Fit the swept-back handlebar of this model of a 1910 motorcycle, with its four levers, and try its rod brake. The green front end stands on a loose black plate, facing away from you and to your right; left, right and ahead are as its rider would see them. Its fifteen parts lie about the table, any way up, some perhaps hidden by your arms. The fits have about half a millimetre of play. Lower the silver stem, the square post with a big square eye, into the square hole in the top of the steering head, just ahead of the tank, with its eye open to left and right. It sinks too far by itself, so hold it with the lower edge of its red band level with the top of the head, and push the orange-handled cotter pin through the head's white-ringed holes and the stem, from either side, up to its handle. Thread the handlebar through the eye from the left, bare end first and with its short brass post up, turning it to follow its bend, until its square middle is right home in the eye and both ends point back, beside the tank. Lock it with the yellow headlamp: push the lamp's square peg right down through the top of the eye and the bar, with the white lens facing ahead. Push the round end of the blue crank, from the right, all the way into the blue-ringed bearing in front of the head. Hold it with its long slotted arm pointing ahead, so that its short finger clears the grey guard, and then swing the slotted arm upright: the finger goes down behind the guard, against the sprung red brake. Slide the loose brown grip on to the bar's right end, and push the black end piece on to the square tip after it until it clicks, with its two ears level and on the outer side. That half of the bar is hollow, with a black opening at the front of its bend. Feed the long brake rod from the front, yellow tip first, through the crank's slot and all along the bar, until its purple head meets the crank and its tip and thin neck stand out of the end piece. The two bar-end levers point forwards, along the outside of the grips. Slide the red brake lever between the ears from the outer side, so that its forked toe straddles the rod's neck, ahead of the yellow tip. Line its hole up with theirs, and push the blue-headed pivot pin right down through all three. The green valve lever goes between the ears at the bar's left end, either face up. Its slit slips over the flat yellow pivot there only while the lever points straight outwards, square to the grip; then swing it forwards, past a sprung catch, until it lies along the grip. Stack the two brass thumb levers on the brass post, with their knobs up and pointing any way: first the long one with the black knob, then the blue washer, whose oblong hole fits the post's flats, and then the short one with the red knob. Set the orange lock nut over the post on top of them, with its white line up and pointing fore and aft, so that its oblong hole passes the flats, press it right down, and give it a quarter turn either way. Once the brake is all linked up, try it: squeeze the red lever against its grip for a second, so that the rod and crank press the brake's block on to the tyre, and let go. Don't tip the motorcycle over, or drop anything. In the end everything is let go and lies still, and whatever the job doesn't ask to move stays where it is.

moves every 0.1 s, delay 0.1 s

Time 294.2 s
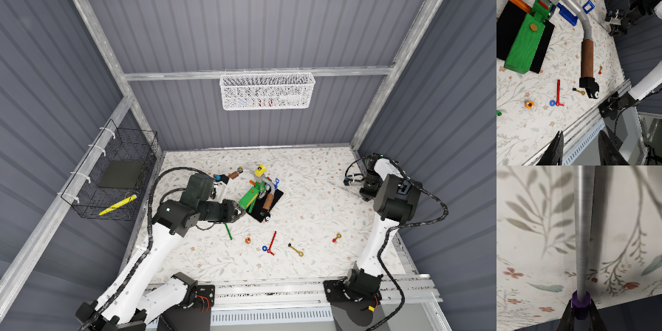C551 R640724375519597486558500581013 L494659327571563531570438466034

R495483506 L510508527522509505500
R493483511505498502490 L511511528524510506500
R488484516507496503490 L512510530525511506500
R480489520510493505490 L513509530527512507500
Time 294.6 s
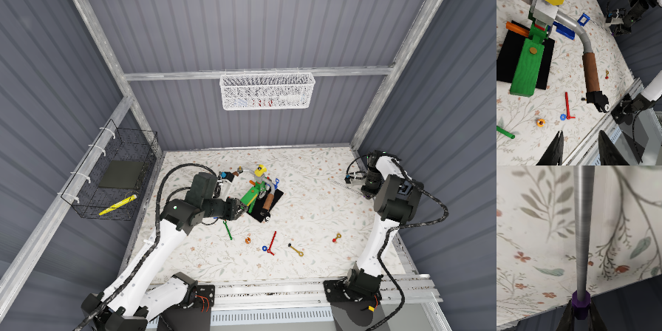C551 R639719376519597488559499581013 L496664333571561536570449449034

R475494524512490506490 L514509530528512507500
R470497528516487508490 L513509529529512507500
R467500530517486509490 L513509528529511507500
R464498535520485509490 L512508527529511507500
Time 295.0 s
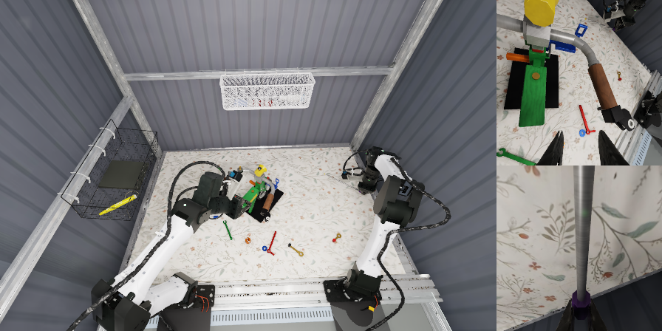C551 R632716381513599501552492585013 L499669341571558540566467432034

R462495541523485509490 L512507526529510507500
R471497534518488507490 L509502520522508505500
R472493536520488507490 L509502518521507505500
R472491539521488507490 L509503518521507505500
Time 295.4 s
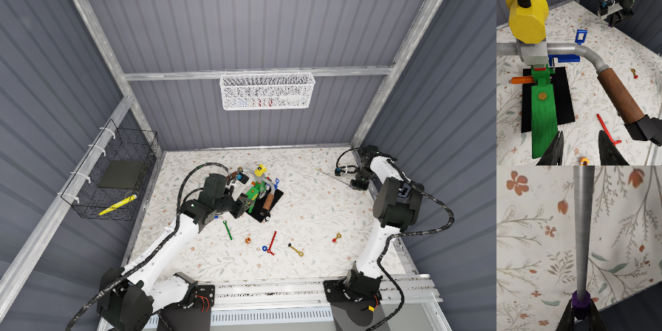C551 R623714388506598518544481588013 L501673346571554545561485422034

R475493532518490506490 L507504514517505505500
R471488536520488507490 L506506513516505505500
R468484539522487507490 L506505513517505505500
R473487533519489506490 L506504511514504504500
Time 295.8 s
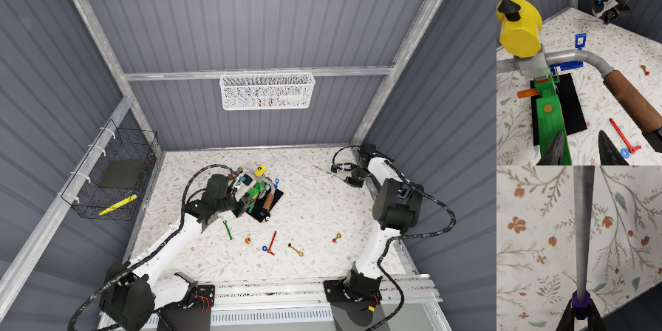C551 R617712395498595532538471588013 L502676349571551548556499417034

R470482534520488506490 L506505510513504504500
R467479536522487507490 L506504510513504503500
R472481531519488506490 L504502508511503502500
R468477531521487506490 L504504507509502502500
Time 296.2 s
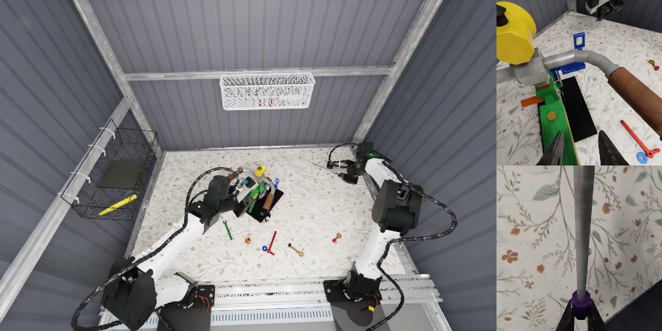C551 R609708401489589545532460586013 L503679351571550549553508416034

R465473532523486507490 L504503506508502502500
R469477527520488506490 L504503505506502502500
R466472528522486506490 L503502504505501501500
R464468528523485506490 L502501503504500501500
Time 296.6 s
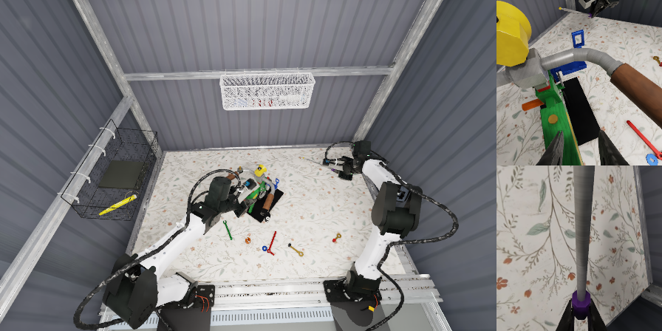C551 R602703406480581555526450583013 L503680352571549550551512415034

R469472524520487505490 L502499503504500500500
R466468524522485506490 L502499502503500500500
R464465522524484506490 L502499502
R469470519521486505490 L502500501
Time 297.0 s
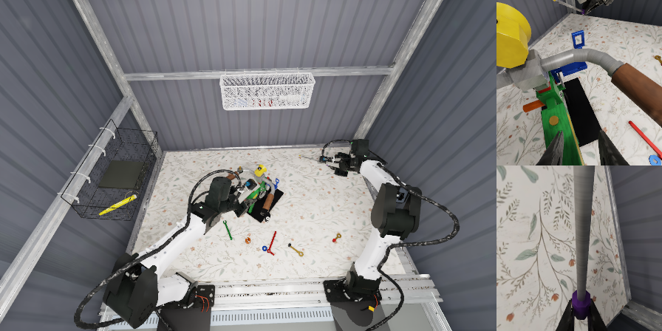C551 R594697410470571564520440577013 L503680353571549551551514415034

R465465519523485505490
R463460521525484505490
R469466517522486504490
R466464519524485503490
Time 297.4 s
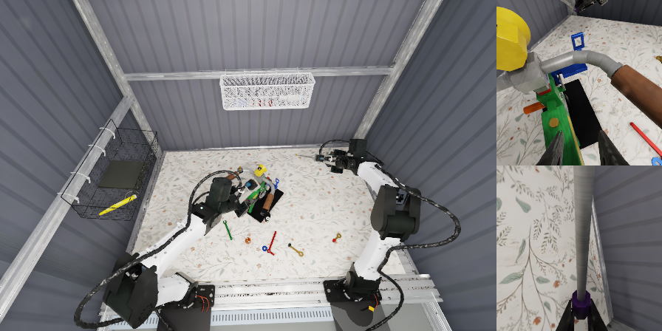C551 R586690413460560569515430570013 L504680353571548552551515415034

R465463520526483503490
R461462523529481503490
R458463525531480503490
R458468525532480502490
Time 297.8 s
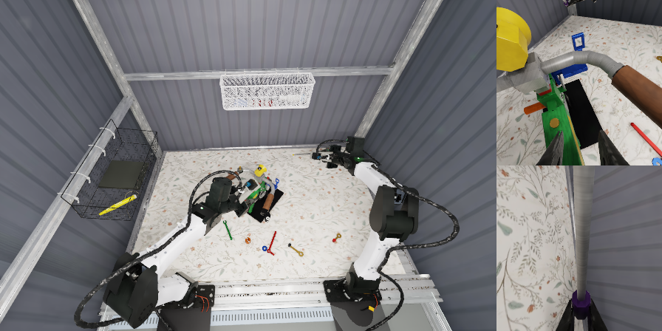C551 R578681417449545574509418556013 L504680353571548552551515415034

R459475525531480502490
R460481522530481501490
R460481520530481501490
R461477516532481500490
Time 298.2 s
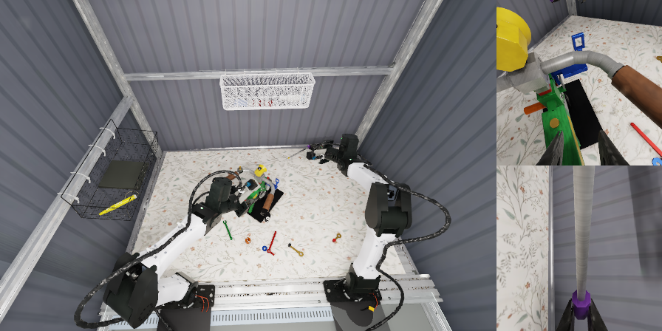C551 R567678422437528572503408538013 L504680353571548552551515415034

R461475513532481500490
R464475509531483500490
R466476507530484500490
R475481504524488500490
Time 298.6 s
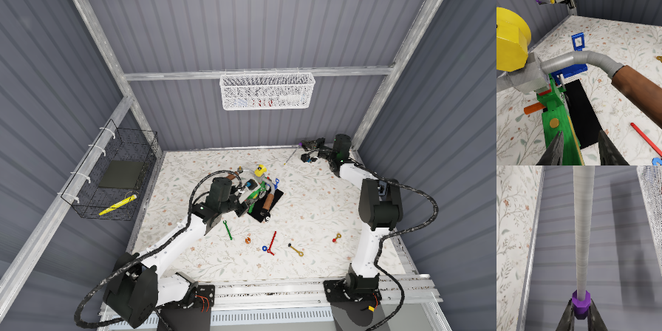C551 R558675424426513566500402519013 L504680353571548552551515415034

R478485502522490500490
R481488500519492500490
R483492501516494500490
R484497498512495499490
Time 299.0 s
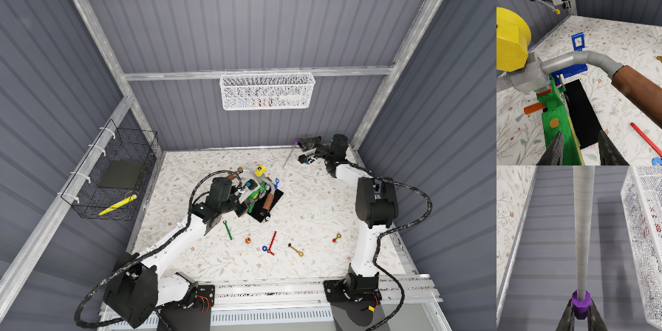C551 R554671424422504562499400506013 L504680353571548552551515415034

R487501496510496499490
R489503495508496500490
R489505493507497500490
R489504492506497500490
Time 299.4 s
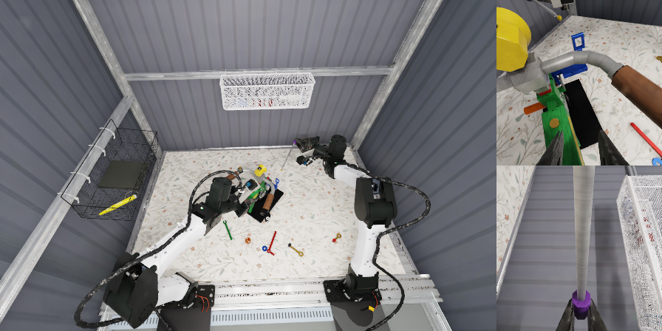C551 R552672423421503561499400503013 L504680353571548552551515415034

R489501491506497500490
R491496494507497500490
R493492496508498500490
R494489497509498500490
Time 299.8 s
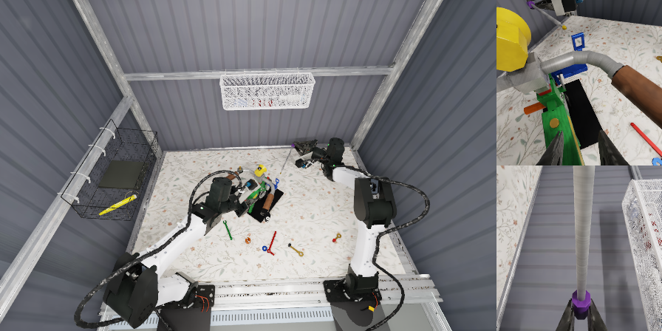C551 R551675421420504560498400505013 L504680353571548552551515415034

R494489497509498500490
R494489497509498500490
R494490497508498500490
R494491497507498500490
R496493498506499500490
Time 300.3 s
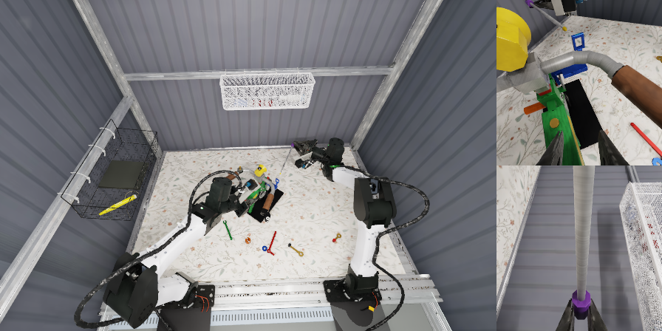C551 R550674421420502560498400501013 L504680353571548552551515415034

R498495499504499500490
R500497500
hold
hold
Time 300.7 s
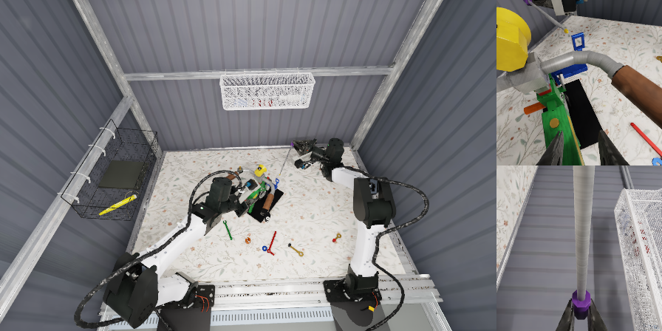C551 R549672420419500559498400497013 L504680353571548552551515415034

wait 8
R500501499
R499501498
R498501496
R497501495
R496501494
R496499493
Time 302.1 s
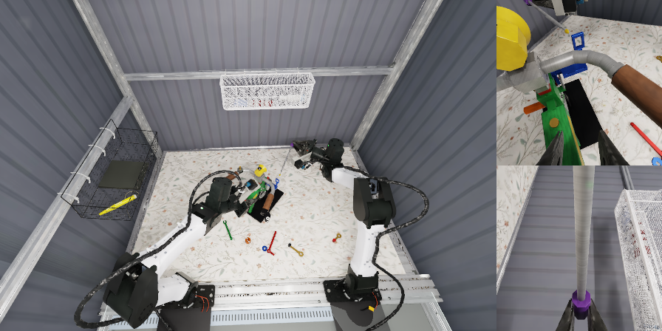C551 R549673420419501559498400498013 L504680353571548552551515415034

R495497493
R495495492
R496494494
R498493495
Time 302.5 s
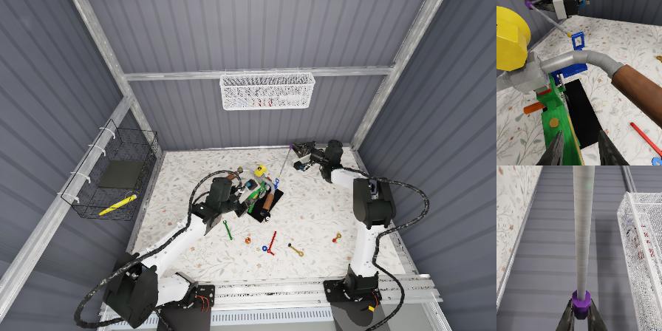C551 R548674418418501558498400500013 L504680353571548552551515415034

R498493497
R499493497
R499493497
R499493497
R499493498
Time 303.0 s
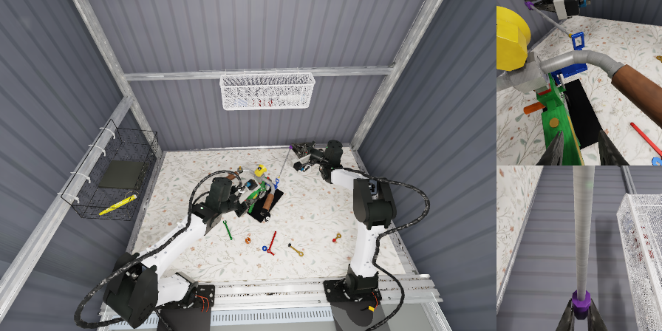C551 R547674418418501558498400499013 L504680353571548552551515415034

R499495499
hold
hold
R501502500
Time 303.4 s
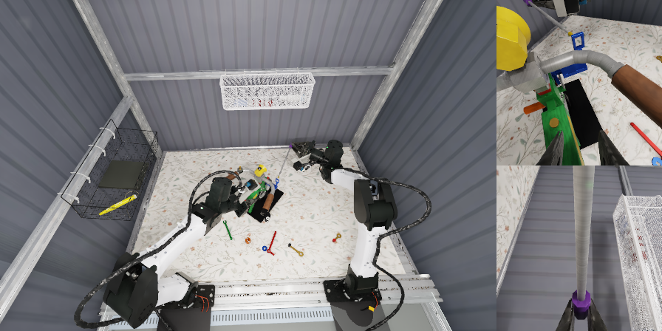C551 R547672417419500558498400497013 L504680353571548552551515415034

hold
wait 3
R500500499
R500501499
R499501498
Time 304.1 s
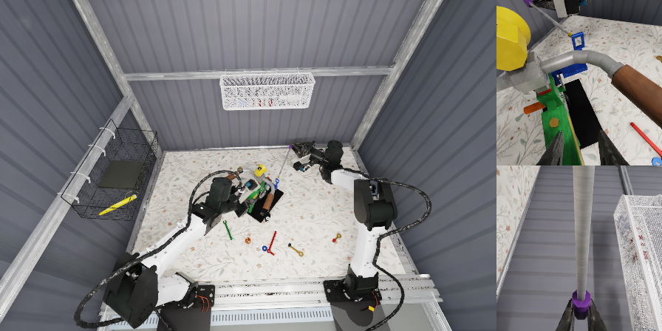C551 R547673417419500558498400498014 L504680353571548552551515415034

R499499497500501501490
R499499497
R498497497
R497497497
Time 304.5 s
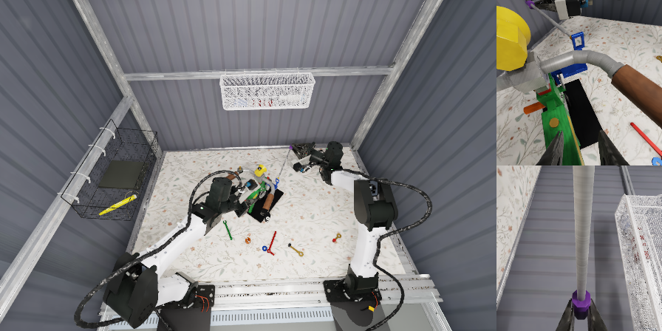C551 R547673416419500559498400498014 L504680353571548552551515415034

R497497497
R498498497
R498499497
R498499497
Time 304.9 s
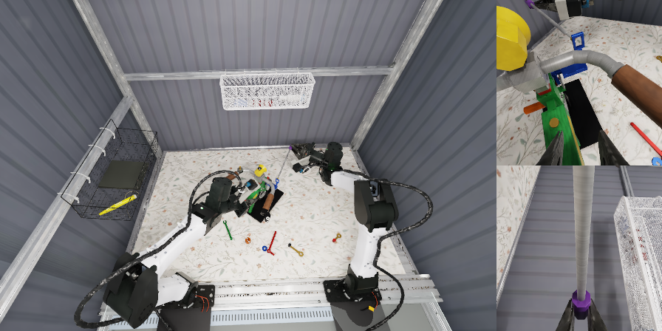C551 R547673416419500559498400497014 L504680353571548552551515415034

R497499497
R497498497
R497498497
R498499497
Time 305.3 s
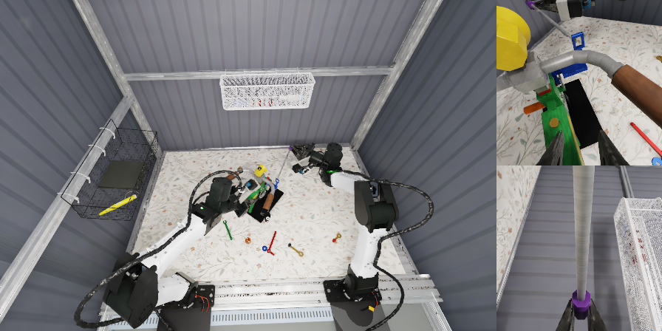C551 R546673415419500559498400498014 L504680353571548552551515415034

R499499498
hold
hold
hold
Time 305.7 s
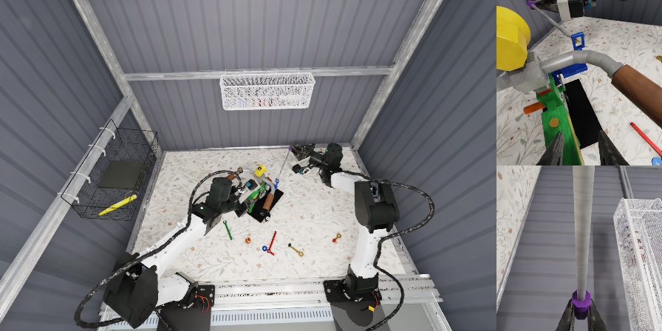C551 R546673414419500559498400497014 L504680353571548552551515415034

hold
R498499497
R497498495
R496499492
R494499490500501500490
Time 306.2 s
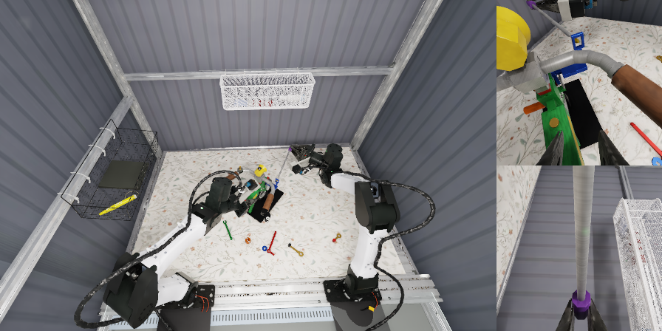C551 R545673413419500559499400498014 L504680353571548552551515415034

R495500490
R497500492
R498499495
R497500495
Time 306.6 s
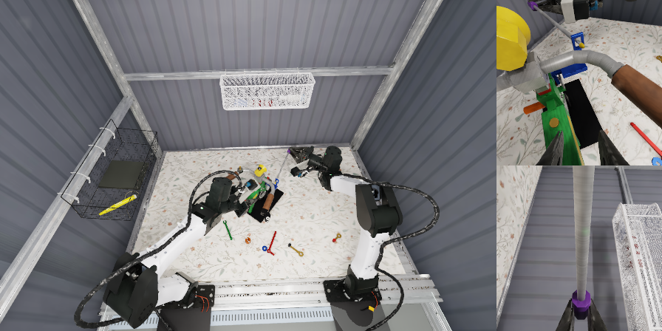C551 R544672410420500560499400498014 L504680353571548552551515415034

R495501493
R493501491
R493502492
R493502494500497500490
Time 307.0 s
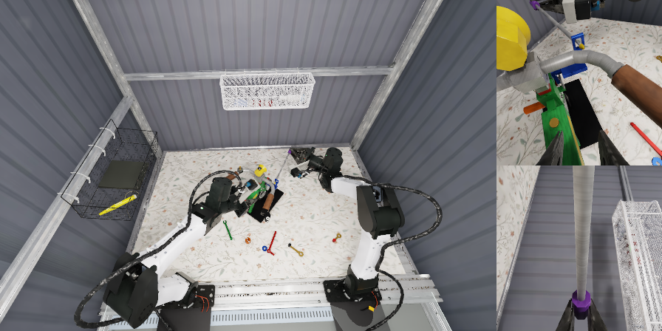C551 R545672409422500563499400498014 L504680353571548552551515415034

R492502495500496500490
R491502495500496500490
R491502495500496500490
R491502495500496500490
R491502495500496500490
R492502495500496500490
R493503496499496500490
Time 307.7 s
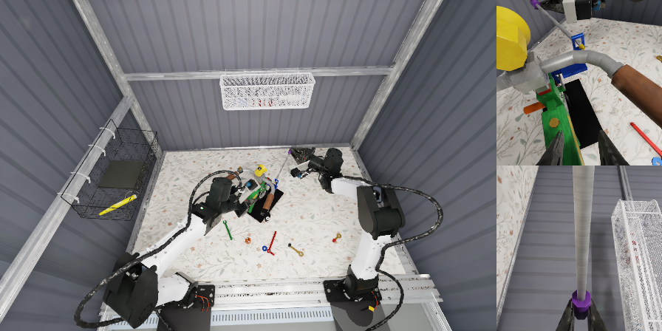C551 R545672409422499563499400497014 L504680353571548552551515415034

R493503496499496500490
R494503496499496500490
R495503496499497500490
R496503497
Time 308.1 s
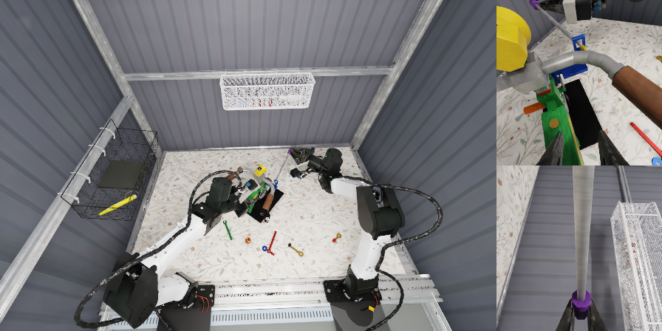C551 R543672407420499560499400497013 L504680353571548551551515415034

R500503501
R510502507499504500490
R513502510499506500490
R513502509499506500490
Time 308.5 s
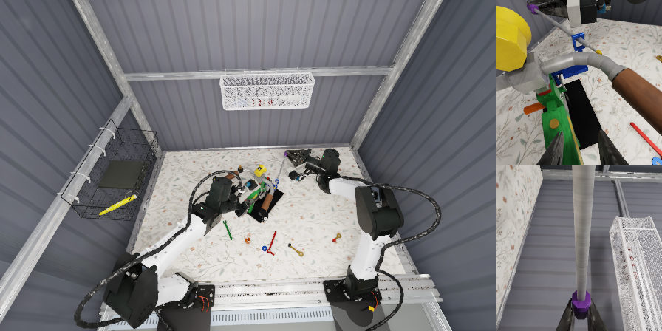C551 R540672405417499556499400497013 L504680353571548551551515415034

R511502508499505500490
R507502507499504500490
R505502506499504500490
R503502507500503500490
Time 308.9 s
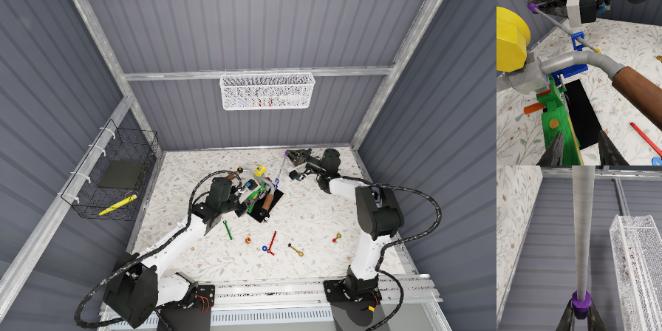C551 R541672406418499557499400497013 L504680353571548551551515415034

R502502509500503500490
R501502508
R501501507
R500500504
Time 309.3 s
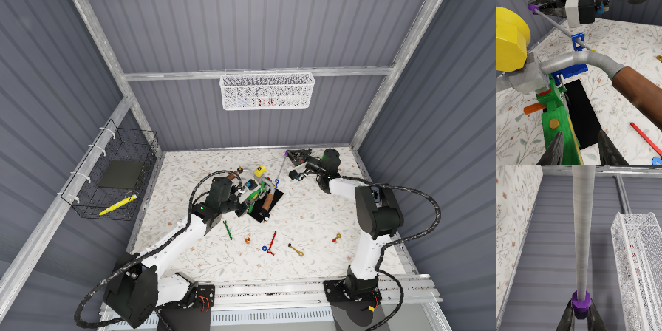C551 R541673406418500558499400498013 L504680353571548551551515415034

R500499503
R500499502
R500499502
R500500501
R500500500
R499499500
R498499500
R498498498
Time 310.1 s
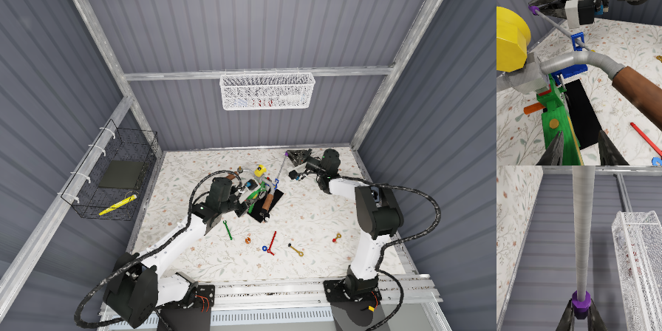C551 R541673406419500558499400499013 L504680353571548551551515415034

R497498495
R497498496
R497495496
R496492497503500499490
